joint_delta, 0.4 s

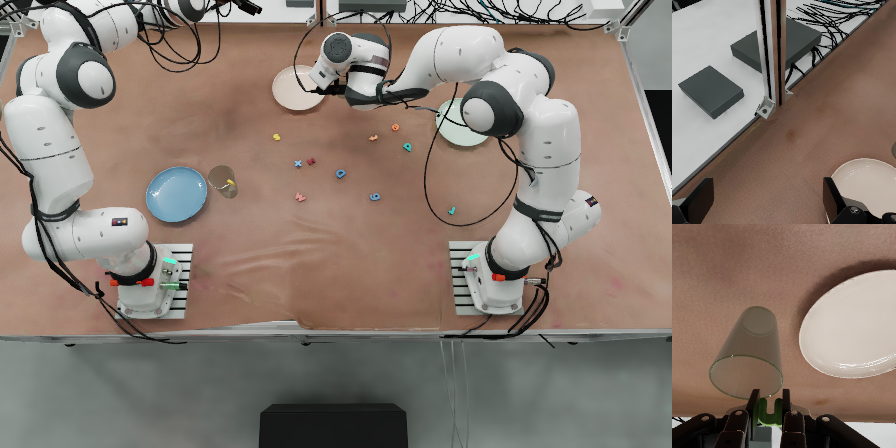R joints 28 38 15 -91 -56 144 -100, 634 -50 155, 54 0 -84, 0 100 -1, 22. L joints 9 44 -34 -81 -5 154 43, 807 215 260, 42 -53 -74, -78 -63 0, 89. Camera -276 -23 1193, 33 -2 -94, -2 -100 1

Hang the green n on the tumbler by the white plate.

R545500415472302619635485
